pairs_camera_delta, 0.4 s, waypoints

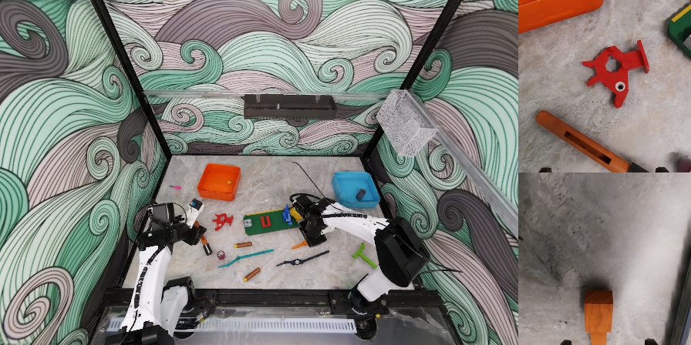R 205 278 867, 2 64 77, 36 71 -61, 44. L -234 206 806, 28 7 96, 88 38 -28, 61. Camera 887, 1 -65 -76

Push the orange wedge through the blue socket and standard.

R: position x=-1 y=+16 z=+24 rotation rx=-0.2 ry=+0.6 rz=+0.0 grip=-1 | L: position x=+0 y=+0 z=+0 rotation rx=+0.0 ry=+0.0 rz=+0.0 grip=-1
